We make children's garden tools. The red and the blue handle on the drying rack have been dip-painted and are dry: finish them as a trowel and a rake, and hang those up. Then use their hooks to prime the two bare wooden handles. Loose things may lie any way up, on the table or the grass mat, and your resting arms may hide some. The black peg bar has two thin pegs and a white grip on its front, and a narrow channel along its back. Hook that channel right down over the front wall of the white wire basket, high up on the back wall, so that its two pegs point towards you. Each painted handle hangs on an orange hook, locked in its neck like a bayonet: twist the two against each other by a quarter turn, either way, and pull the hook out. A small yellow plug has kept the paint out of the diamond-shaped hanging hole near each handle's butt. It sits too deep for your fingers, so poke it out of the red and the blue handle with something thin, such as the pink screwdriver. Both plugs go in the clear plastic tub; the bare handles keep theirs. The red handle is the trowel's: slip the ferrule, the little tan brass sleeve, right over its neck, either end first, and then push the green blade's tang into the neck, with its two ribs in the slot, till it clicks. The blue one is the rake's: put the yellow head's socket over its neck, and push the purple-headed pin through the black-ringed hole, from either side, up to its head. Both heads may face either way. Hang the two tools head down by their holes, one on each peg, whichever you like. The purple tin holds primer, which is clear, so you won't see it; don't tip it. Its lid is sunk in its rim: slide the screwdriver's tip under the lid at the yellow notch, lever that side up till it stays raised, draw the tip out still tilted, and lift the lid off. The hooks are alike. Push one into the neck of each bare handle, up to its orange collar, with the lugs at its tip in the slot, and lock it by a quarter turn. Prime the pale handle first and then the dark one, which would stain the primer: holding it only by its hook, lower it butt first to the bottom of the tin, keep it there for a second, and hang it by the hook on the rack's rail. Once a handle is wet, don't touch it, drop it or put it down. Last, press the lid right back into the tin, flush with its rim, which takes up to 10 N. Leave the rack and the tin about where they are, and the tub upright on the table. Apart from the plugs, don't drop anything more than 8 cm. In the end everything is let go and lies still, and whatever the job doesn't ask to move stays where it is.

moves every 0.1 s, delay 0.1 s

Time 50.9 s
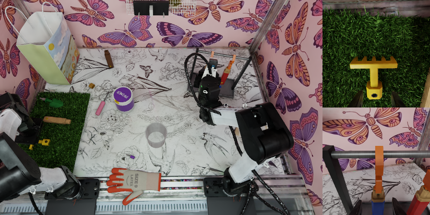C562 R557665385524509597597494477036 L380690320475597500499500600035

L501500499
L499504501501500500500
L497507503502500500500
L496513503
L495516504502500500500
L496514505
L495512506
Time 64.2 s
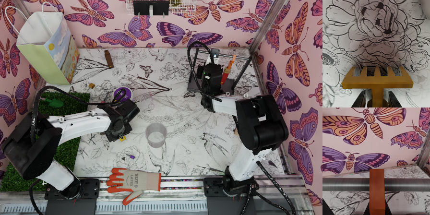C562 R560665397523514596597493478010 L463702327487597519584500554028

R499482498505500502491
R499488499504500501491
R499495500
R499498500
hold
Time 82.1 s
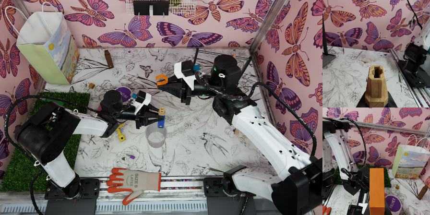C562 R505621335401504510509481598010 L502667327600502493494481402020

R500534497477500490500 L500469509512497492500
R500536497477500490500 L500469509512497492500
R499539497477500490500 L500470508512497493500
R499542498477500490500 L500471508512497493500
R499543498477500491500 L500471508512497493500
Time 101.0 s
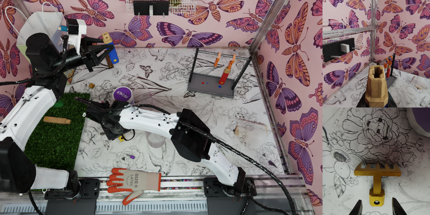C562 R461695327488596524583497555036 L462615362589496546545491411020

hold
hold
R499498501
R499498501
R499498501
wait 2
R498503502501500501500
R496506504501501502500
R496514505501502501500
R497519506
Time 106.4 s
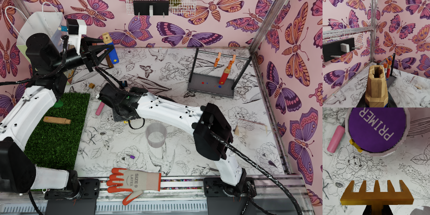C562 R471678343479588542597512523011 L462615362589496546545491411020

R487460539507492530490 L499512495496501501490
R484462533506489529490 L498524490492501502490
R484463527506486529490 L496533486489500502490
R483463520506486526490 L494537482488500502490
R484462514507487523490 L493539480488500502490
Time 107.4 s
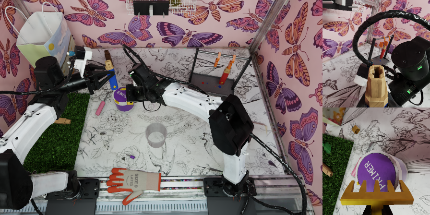C562 R473676359445574539584544532012 L459639351588512546548470418020

R493475497506496509490 L496539482488497502490
R491474495506496508490 L497537482489497502490
R491472497506496508490 L498537482489496502490
R492472499506496508490 L500538481488496502490
R492472500506497508490 L502537481488496502490
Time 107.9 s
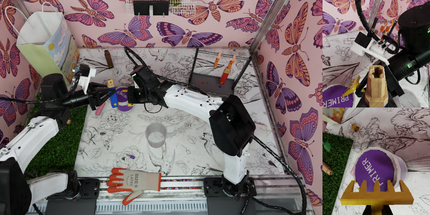C562 R474677358445574539583545533012 L458654343586521547551458425020

R492472500506497508490 L505536480488495502490
R493472500506497508490 L509536478487495501490
R493472500506497508490 L508531480489495501490
R493474501506497507490 L511531487489494501490
R495483501504498505490 L512529495491492502490
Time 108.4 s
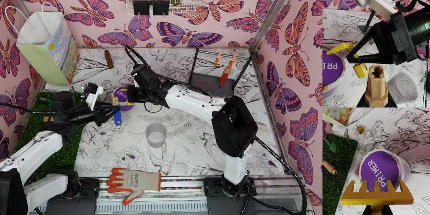C562 R473672358440569541580548536012 L461668333583532546556448435020

R497494501 L510521500493493502490
R499502500 L508519507494492502490
R500504499 L507517512495491502490
R501504500 L508518512495491502490
R501504500 L506512508496494501490
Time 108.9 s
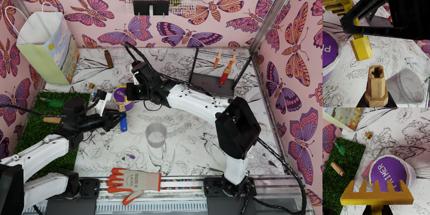C562 R472669358438566542578549538012 L467677332579540547561445443020

R501504500 L504507509498494500490
R500504500 L504506508499495500490
R500504500 L506508506498496500490
R501504500 L506509505497497500490
R500504500 L503505505498497500490
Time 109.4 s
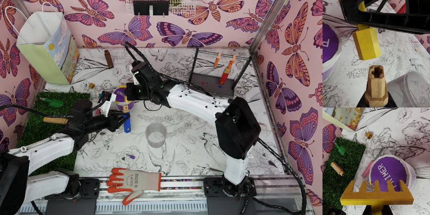C562 R472669358438566542578549538012 L470680333576542549565444448020

R500504500 L503505505
R500503500 L504504505499498500490
R501503500 L506507504498498500490
R501503500 L505505503
R500503500 L503502504
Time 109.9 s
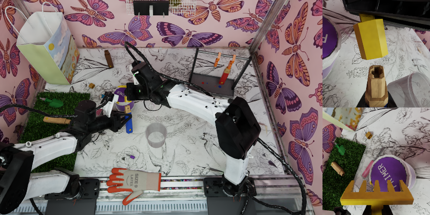C562 R472669358438566542578549538012 L471682334575544549566444450020

R500503500 L501499504
R501503500 L501499504
R500503500 L501500503
R500502500 L501500503
L501500502
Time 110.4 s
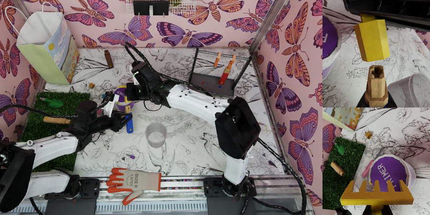C562 R472670358438567541578549538012 L471683334575544550566443451020

L501499502
L501498502
L501498501
L501498501
L501498501
L500498501
L500498501
R499501499500499499490 L500498501
R498504497499498499490 L500498501
R498505497 L500498501
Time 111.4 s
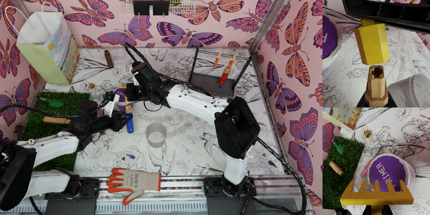C562 R472671358439568541579549538012 L472683334575544550566443451020

R497504496
R497503495
R497502495
R497502496
R498502496
R498502496
R498502497
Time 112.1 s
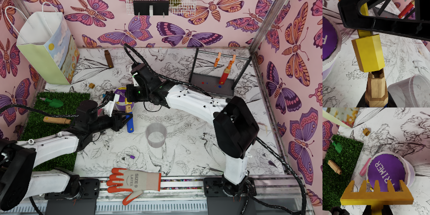C562 R472672357439569540579548537012 L472682335575544550566443451020

R498500498
R498498500
R499498500
hold
hold
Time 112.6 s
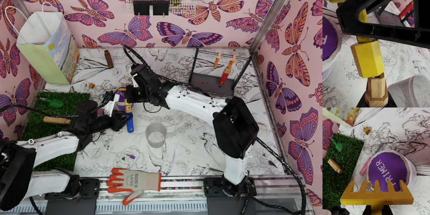C562 R472672357438568540578549538012 L472682335575544550566443451020

R501506495498499498490 L500495503502500500490
R503513490496498497490 L500490507505499499490
R503512489496498497490 L497494508503497500490
R504512488495498497490 L494498508502495501490
R505509488495498496490 L491501509501494502490
R507506489495499496490 L488505509500492503490
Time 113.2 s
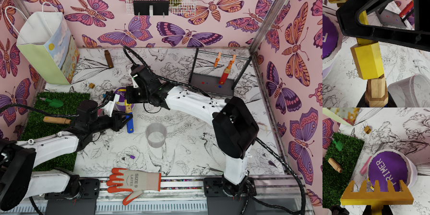C562 R471673357438568539578549539012 L471683335574545550567443452020

R506505488496498497490 L488506508499492503490
R505504487496498497490 L488506508499492503490
R500501486496497499490 L495499506501497501490
R495496485497497501490 L503492504504501499490
R492494483497496502490 L504491503504502498490
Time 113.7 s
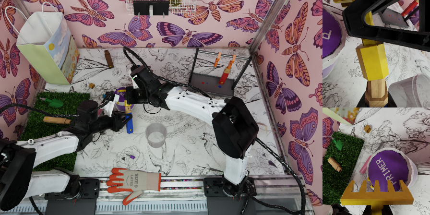C562 R471674356438568538578549540012 L471683335573546550568443453020

R490491483497495504490 L505491502504502498490
R492494483499496503490 L504490504505501498490
R494497482500496502490 L503488506506500498490
R500502483503497500490 L499487510507498498490
R504504483505497498490 L498485513508497498490
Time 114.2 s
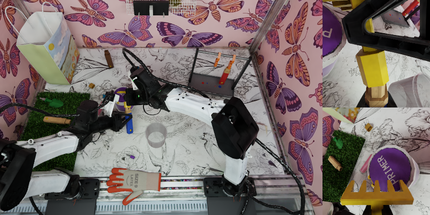C562 R471675355437567539577549541012 L471684334573547550568443454020

R505504484504498497490 L498484514509497498490
R504504485505498497490 L500482512510498498490
R503505484506498497490 L502480512510499497490
R504506485508498497490 L503480511511500497490
R505507486509499496490 L503479511511500497490
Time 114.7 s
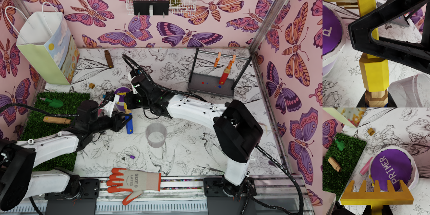C562 R471674353436562546576545546012 L471684334573547549568442455020

R505507488510499496490 L503480510511500497490
R506505491510500497490 L504480509510501497490
R505502495507501498490 L504482508509501497490
R505501497504501498490 L504485506509501497490
R506500499501502498490 L504486505508502498490
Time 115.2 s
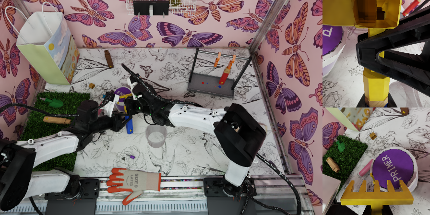C562 R471675351435555553576539552012 L471684334573547550568442455020

R507499501499503498490 L504487504507502498490
R507499502499503498490 L503488504507502498490
R507499501499503498490 L503488504507502498490
R507499501499503498490 L503488504507502498490
R507499501499503498490 L504488504507502498490
R507499501499503498490 L504488504507502498490
R507499501499503498490 L503488504507502498490
R507500501499502498490 L503489504506502498490
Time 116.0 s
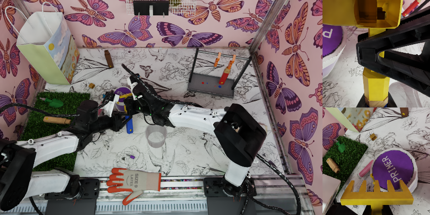C562 R471674351436554554576538552012 L471684335573546550568443454020

R506502500498502498490 L502492502505501498490
R504505499498501498490 L502494501503501499490
R503507499498500497490 L501496501
R503507499498500497490 L500497501
R503507499498500497490 L500497501
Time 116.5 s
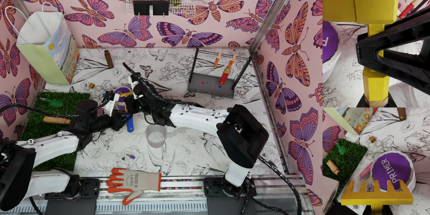C562 R472673352436554555577538551012 L472682335574544550567444451020

R502507499498500498490 L500497501
R502507499 L500497501
R501506499 L500498501
R501505499 L501498501
R501505499 L500498501
R501505499 L500498501
R500505499 L500498501
R500505499 L500498501
R501505499 L500498501
R501505499 L500498501
R501505499 L500498501
R501505499 L500498501
R501504499 L500498501
R501504499 L500498501
R501504499 L500498501
R501504500 L500498501
R501504500499500499516 L500498501
R501504499499500499516 L500498501
R499501500500500500513 L500501500500500500490
